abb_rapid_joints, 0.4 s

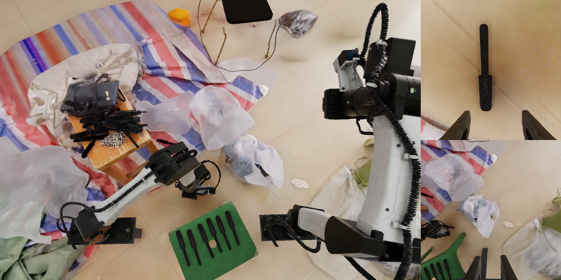R joints -12 77 99 -85 -5 -11, 273 -351 308, 46 0 -89, 2 -100 1, 20. L joints -54 172 77 8 2 46, 189 42 -337, -1 -6 -100, -98 17 0, 54. Camera -33 -48 837, 38 0 -92, -2 -100 -1
T_ROB_R: MoveAbsJ [-11.5,77.2,99.0,-84.9,-5.0,-11.3], vmax, fine, tool0;
T_ROB_R: g_MoveTo 20.5;
T_ROB_L: MoveAbsJ [-53.8,172.4,76.9,7.6,2.1,46.2], vmax, fine, tool0;
T_ROB_L: g_MoveTo 54.4;

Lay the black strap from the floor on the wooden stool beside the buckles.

T_ROB_R: MoveAbsJ [-11.6,77.1,98.8,-84.1,-4.9,-11.7], vmax, fine, tool0;
T_ROB_R: g_MoveTo 20.0;
T_ROB_L: MoveAbsJ [-53.9,172.4,77.2,6.5,1.9,46.2], vmax, fine, tool0;
